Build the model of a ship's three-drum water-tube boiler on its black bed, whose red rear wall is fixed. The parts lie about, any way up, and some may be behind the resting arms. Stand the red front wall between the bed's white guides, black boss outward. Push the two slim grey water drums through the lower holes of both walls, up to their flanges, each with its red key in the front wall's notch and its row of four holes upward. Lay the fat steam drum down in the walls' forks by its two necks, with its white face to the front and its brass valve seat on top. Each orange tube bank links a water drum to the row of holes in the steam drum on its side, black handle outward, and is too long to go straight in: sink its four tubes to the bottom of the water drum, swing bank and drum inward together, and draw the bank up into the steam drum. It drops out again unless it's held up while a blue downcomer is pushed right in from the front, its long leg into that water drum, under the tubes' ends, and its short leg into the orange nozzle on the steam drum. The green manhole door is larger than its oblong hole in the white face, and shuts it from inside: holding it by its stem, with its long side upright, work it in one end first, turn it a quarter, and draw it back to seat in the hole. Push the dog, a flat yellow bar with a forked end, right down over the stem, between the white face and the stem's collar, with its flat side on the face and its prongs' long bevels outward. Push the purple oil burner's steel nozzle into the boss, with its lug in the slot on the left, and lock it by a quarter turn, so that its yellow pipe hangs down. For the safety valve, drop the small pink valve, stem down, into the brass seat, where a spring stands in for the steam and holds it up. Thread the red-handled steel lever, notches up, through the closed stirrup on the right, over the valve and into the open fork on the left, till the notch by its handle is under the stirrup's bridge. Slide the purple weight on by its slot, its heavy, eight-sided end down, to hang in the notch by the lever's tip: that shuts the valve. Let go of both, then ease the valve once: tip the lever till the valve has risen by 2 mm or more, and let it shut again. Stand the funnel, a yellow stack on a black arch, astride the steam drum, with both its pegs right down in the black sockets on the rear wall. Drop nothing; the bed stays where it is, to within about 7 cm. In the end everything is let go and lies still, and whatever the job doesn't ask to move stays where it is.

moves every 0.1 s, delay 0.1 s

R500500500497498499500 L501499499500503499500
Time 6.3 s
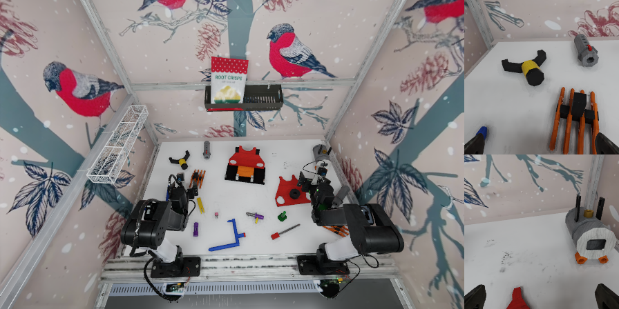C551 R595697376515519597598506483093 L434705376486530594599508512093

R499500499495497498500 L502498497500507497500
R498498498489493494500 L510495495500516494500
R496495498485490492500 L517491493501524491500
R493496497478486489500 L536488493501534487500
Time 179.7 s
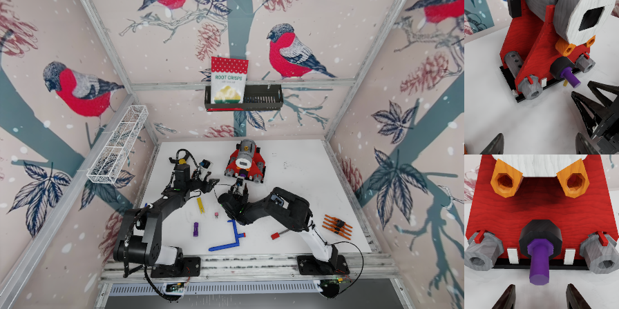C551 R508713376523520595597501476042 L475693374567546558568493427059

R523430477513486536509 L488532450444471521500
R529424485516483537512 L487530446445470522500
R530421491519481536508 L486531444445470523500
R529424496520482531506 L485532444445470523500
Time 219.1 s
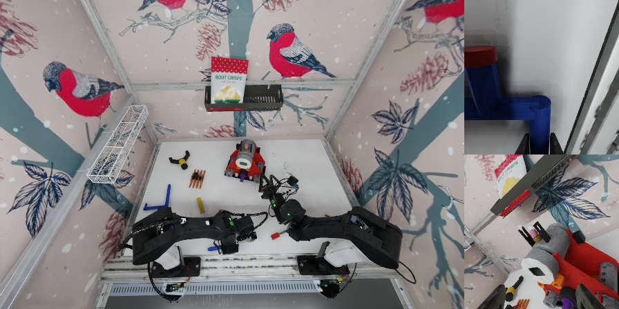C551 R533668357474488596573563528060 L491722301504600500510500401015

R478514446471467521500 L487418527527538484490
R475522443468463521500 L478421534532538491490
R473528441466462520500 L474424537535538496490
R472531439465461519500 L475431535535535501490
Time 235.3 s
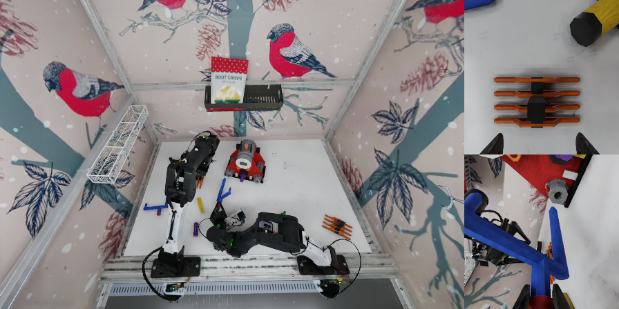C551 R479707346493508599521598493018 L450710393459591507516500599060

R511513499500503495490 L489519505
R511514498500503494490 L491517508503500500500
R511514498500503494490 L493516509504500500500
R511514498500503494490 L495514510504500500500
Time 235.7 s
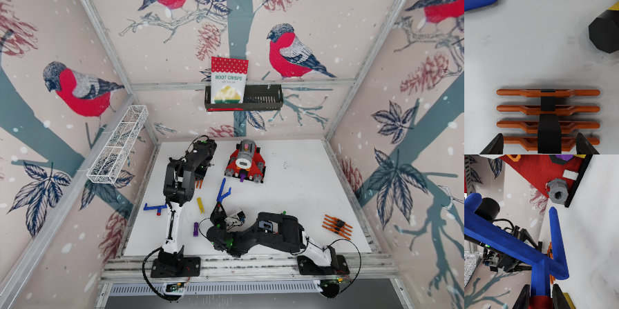C551 R479707346493508599520598494018 L446717392459591504516503599060

R511514498500503494490 L496514509503500499500
R511514498500503494490 L497509508
R511513498500503495490 L498508506
R510510498500502496490 L500506504
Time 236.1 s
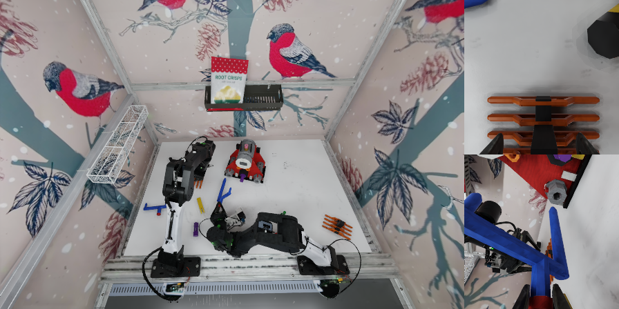C551 R480708346494508599521597493018 L444719393459591506516501599060

R509509498500502496490 L501505504
R509509499500502496490 L501505503
R508509499500502496490 L501505503
R508509499500502496490 L501505503
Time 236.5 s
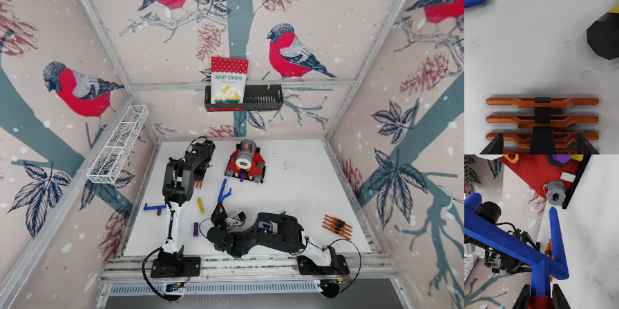C551 R480708346494508599522597493018 L444719393459591506516501599060

R508509499500502496490 L501505503
R508509499500502496490 L501505503
R508509499500502496490 L501505503
R508509499500502496490 L501504503
R508509499499502496490 L501503502
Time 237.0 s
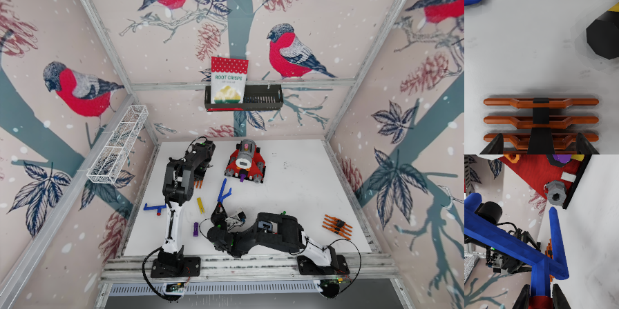C551 R480708346494508599522597494018 L444720394459591506516501599060

R508510499499502496490
R508509499499502496490
R508508499500502497490
R508508499500502497490
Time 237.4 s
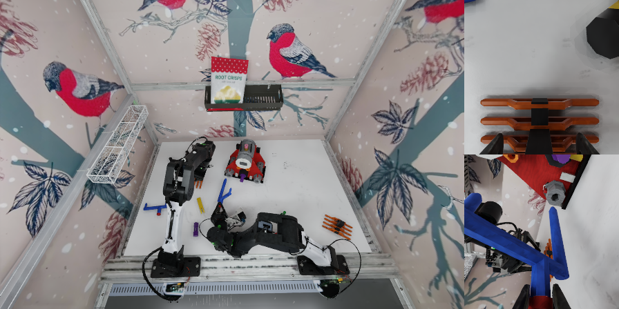C551 R480709346494508599523597493018 L444721394459591506516500599060

R508508499500502497490
R508508499500502497490
R508508499500502497490
R508508499500502497490
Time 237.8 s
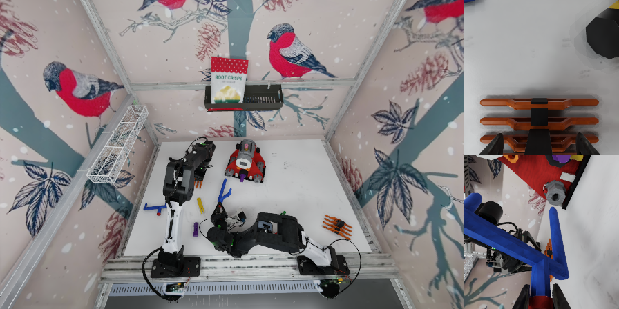C551 R480708346494508599522597493018 L444721394459591506516500599060

R508509499500502496490
R508509499500502496490
R507508499500502497490
R506507499500502497490
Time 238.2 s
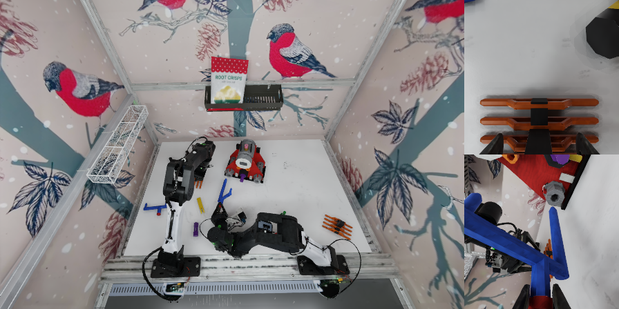C551 R481709346494508599523597493018 L444721394459591506516500599060

R506506499500502497490
R506506499500502497490 L500499500500500500460
R506506499500502497490 L500499500500500500460
R506506499500502497490 L500499500500500500466
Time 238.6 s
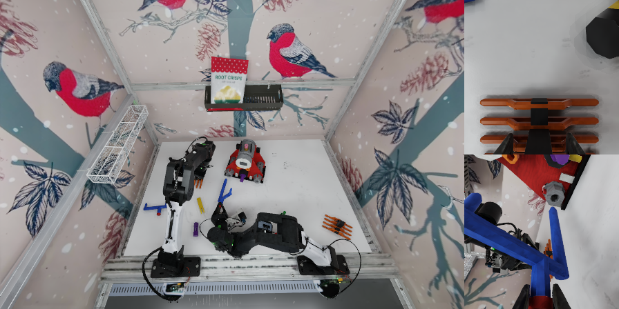C551 R481709346494508599523597493018 L444721394459591506516500599032

R506506499500502497490 L500500500500500500487
R505506499500502497490 L500499500500500500491
R504506499 L500500500500500500491
R502504499 L500500500500500500491
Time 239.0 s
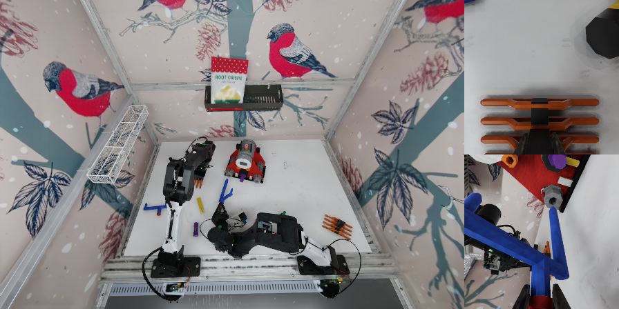C551 R482710346496508600524597493018 L444721394459591506516500599018

R501502499
R501502499
hold
R500502499
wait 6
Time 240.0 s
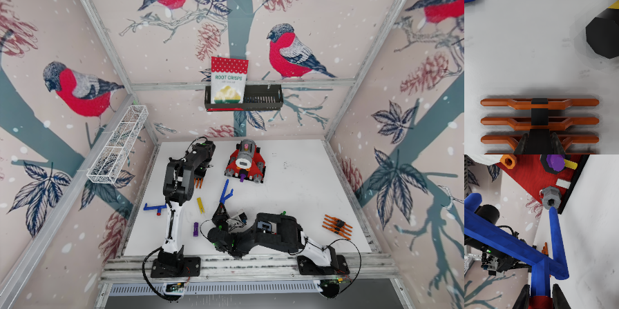C551 R482710346496508600525597493018 L444721394459591506516500599018

hold
hold
hold
L500491500501500499490
L501483500502500498490
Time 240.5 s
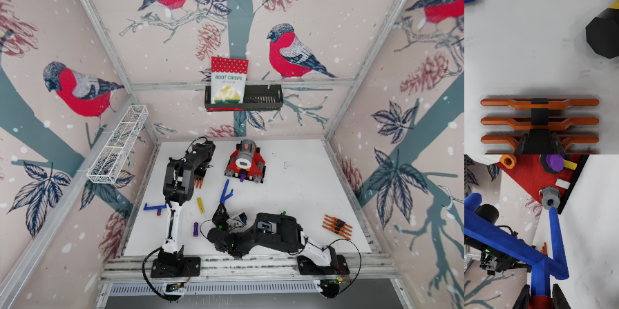C551 R482711345497508600526596493018 L444721394459591506516500599018

L504472502507501487490
L508460504513501475490
L518446509521504464490
L528435518528507458490
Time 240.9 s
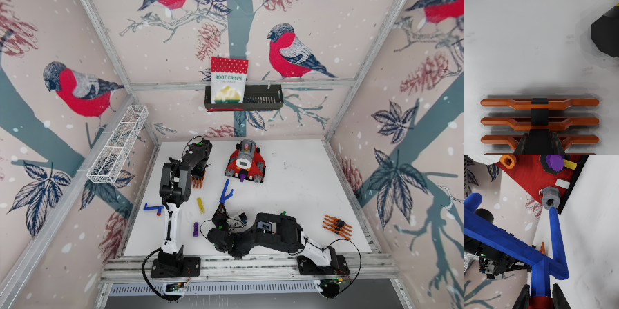C551 R482711345496508600526596493018 L444718393470595508515496599018

L543432526532512456490
L553434531533517455490
L560437533534521456490
L563436533535524457490
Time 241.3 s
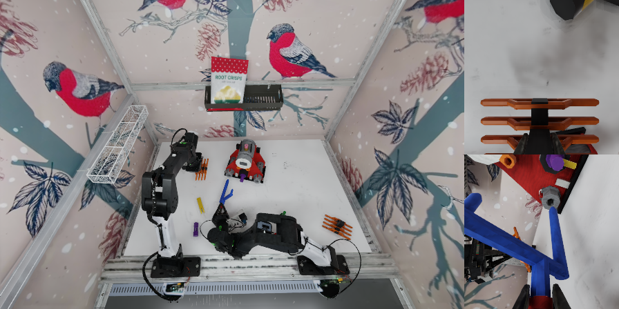C551 R482711345496508600525596493018 L452702396511594531513467594018

L565433534538527460490
L566428535541529462490
L564428533544532464490
L562428531546534466490
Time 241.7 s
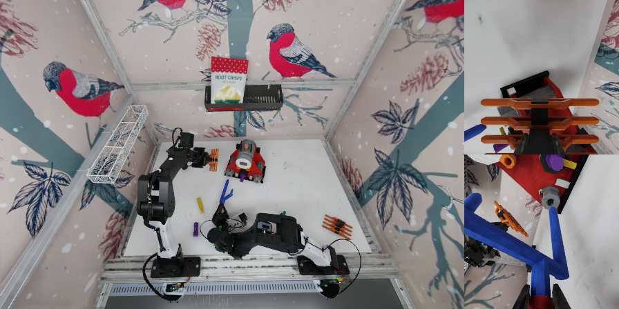C551 R482711345496508600525596493018 L468693404551573546513441579018

L557436527547536470490
L554449523547538473490
L546466515546539478490
L540473508547540481490
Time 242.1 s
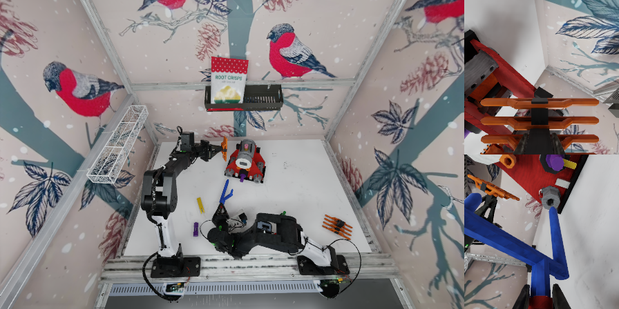C551 R482711345496508600525596493018 L482684412581537545510415551018

L530474501547538485490
L523471497547535488490
L515478493539526492490
L509489491530517495490
